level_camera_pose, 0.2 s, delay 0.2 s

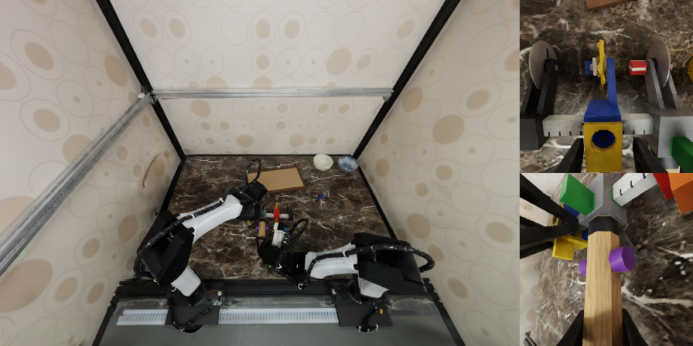R 4 740 236, -51 54 68, 71 71 -3, 28. L -47 714 337, 3 96 27, 100 -1 -6, 46. Camera 799, 0 77 63, 100 0 0
R501685309449554568571571497028 L488679334503596527600499494046

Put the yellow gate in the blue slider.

R501685309449554568571571497000 L487679334501596528600501495040
